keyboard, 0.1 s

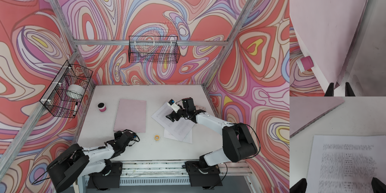R 202 768 467, -53 71 46, 66 1 75, 88. L -179 844 338, -23 61 76, 10 79 -60, 16. Camera 873, 1 78 63, 100 -1 0

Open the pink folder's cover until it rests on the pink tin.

-
